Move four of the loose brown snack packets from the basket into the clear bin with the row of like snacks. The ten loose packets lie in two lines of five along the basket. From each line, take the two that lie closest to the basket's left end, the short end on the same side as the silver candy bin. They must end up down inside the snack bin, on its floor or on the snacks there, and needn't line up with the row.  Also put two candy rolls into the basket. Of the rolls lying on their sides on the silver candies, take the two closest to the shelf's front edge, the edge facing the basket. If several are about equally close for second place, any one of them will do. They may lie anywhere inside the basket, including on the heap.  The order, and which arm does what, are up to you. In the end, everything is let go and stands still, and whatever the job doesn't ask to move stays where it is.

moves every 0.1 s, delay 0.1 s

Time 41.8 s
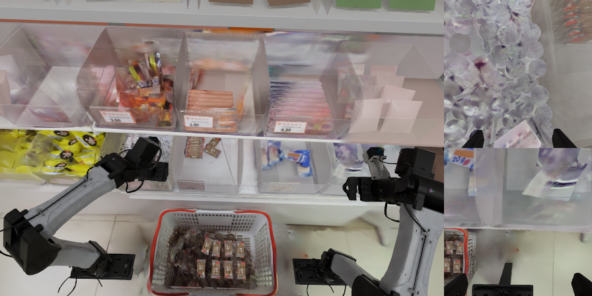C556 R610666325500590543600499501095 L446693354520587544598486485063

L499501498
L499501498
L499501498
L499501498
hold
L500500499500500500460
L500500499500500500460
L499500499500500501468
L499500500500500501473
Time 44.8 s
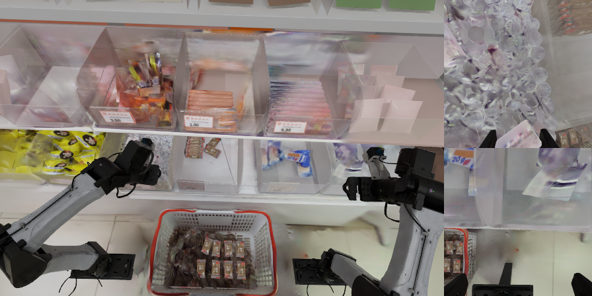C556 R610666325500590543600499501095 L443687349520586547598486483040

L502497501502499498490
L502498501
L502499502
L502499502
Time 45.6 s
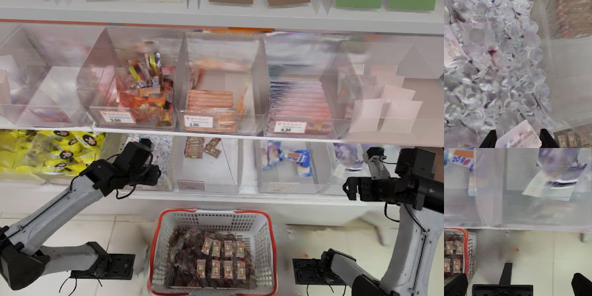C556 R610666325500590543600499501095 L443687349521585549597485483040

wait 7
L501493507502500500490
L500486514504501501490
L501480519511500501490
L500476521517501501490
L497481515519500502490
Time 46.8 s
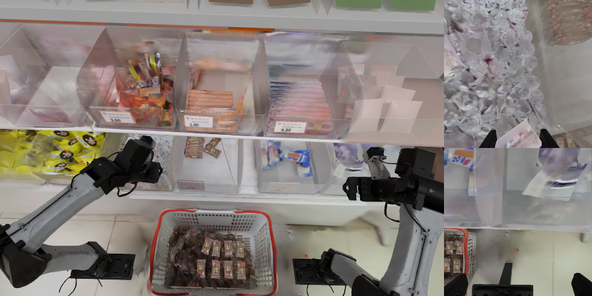C556 R610666325500590543600499501095 L444684351522583551597485482040

L495484510521500502490
L494488504520499502490
L495488502519499502490
L493484499519499503490
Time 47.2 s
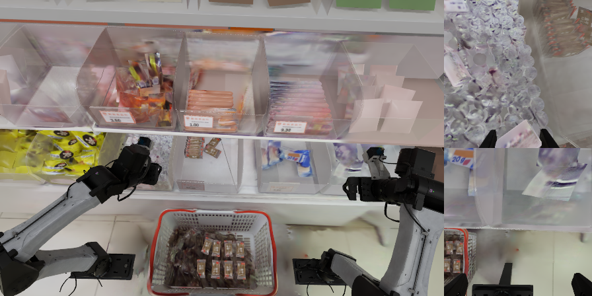C556 R610666325500590543600499501095 L444683352522575562597488479040

L492481495519498504490
L489477490516497505490
L487475487513496505490
L486469481510495505490
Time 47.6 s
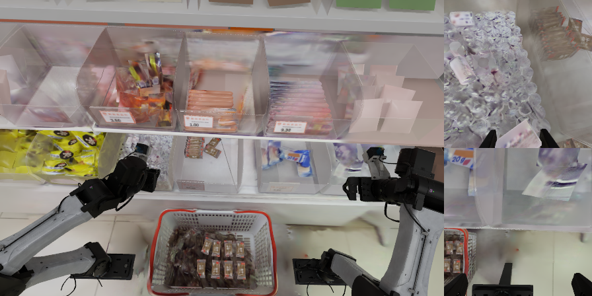C556 R610666325500590543600499501095 L443679347523566572597493476040

L485465472508494505490
L491471461506494503490
L494480454505494500490
L503511451503496499490
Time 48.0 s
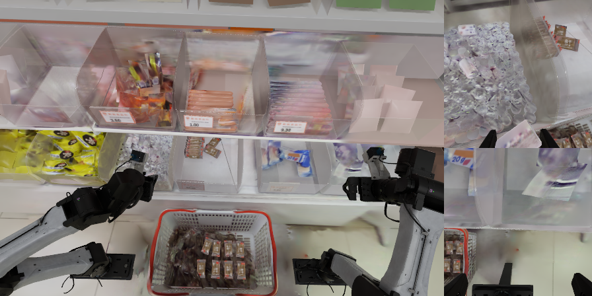C556 R610666325500590543600499501095 L445671336524562575596496473040

L511534453501496497490
L518560463499497498490
L522574473498498498490
L525577482498499497490
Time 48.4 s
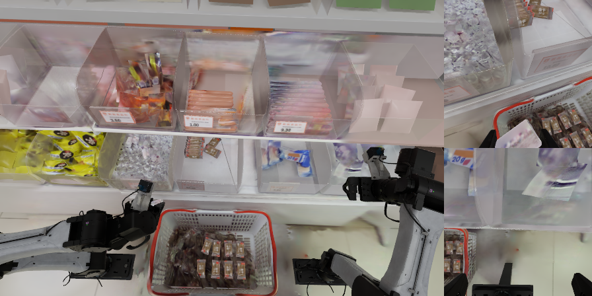C556 R610666325500590543600499501095 L452684318529565571594495466040

L531575484499501495490
L536571485499503493490
L540571486498504492490
L540572487497504492490
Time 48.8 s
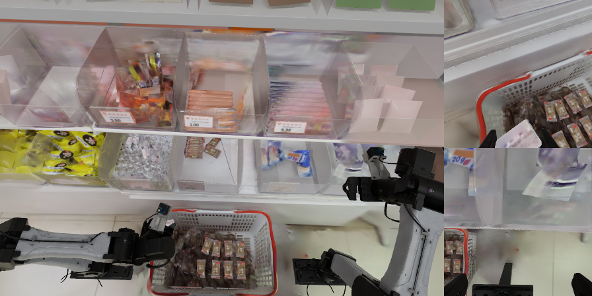C556 R610666325500590543600499501095 L458713311527570566592500462040

L542573486496505491490
L543573486495505491490
L543573487495506491490
L539575487495506491490
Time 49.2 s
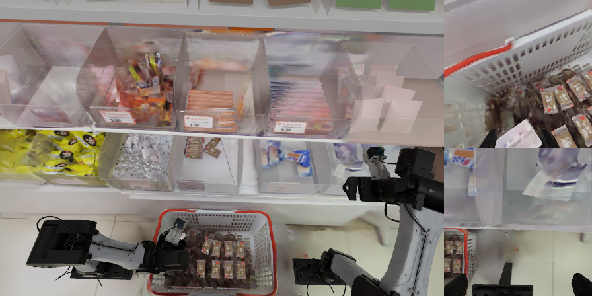C556 R610666325500590543600499501095 L466741306528575561590502457040

L534577486496508491490
L525568488498507491490
L519558491499506491490
L510541496501504494490
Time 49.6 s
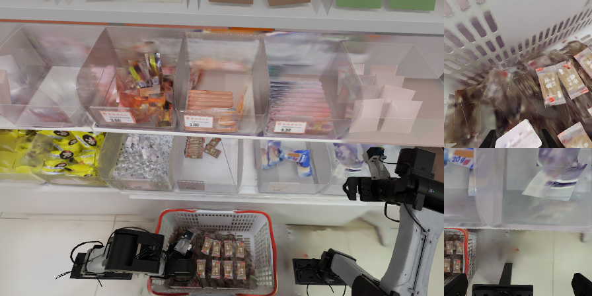C556 R610666325500590543600499501095 L469770302529579555588501452040

L502533500502503498490
L501517502502502499518
L500508502502501500518
L500501502502501500515
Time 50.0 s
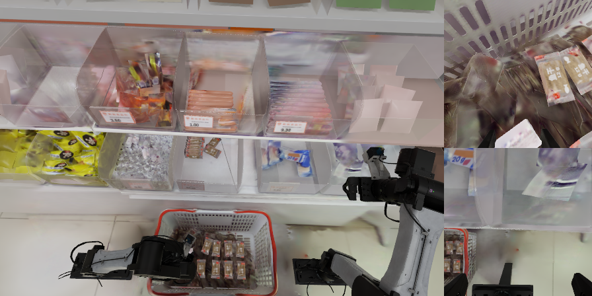C556 R610666325500590543600499501095 L470781301532578553587498450049

L499501502
L496501502
L495502502502501502500
L494502502502501503500
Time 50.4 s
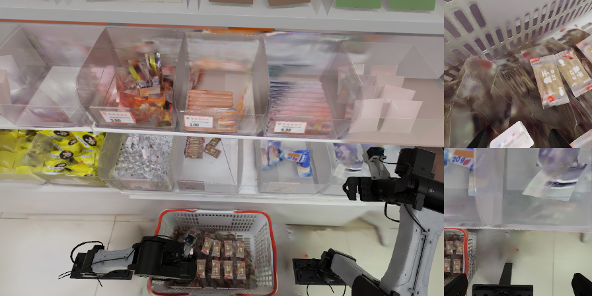C556 R610666325500590543600499501095 L471780301534578553586497450057

L494502502502500502500
L495501502
L496500502
L498499502
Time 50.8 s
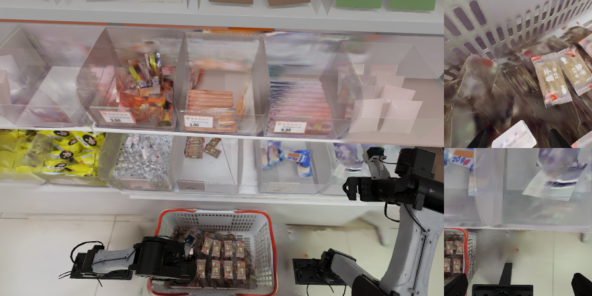C556 R610666325500590543600499501095 L470781301533578553586498449057

L500499502
hold
hold
hold
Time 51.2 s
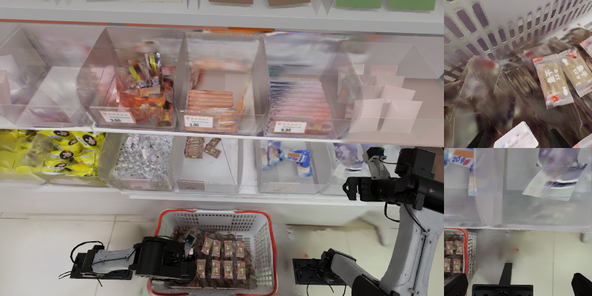C556 R610666325500590543600499501095 L470781302533577554586499449057

hold
hold
L498491497498505506500
L495481494496510512500
L505479491493518515500
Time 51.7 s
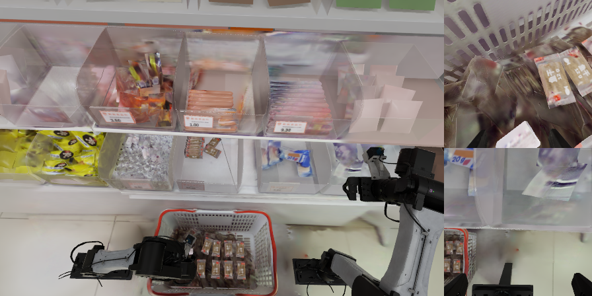C556 R610666325500590543600499501095 L469780302532578554585502448057

L517481487490524515500
L517490486487531517500
L514493484486537518500
L511493481485541516509
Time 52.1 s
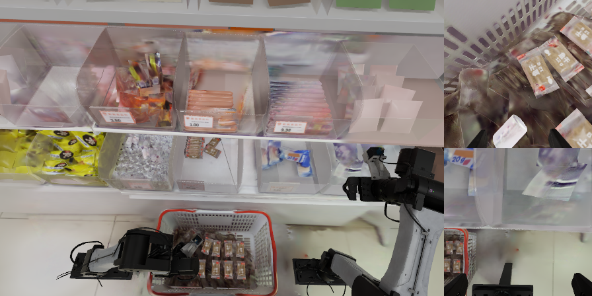C556 R610666325500590543600499501095 L473774300531585543571510430057

L513493478485543513509
L516494474485544509514
L518493471485544505509
L518491467487539502514
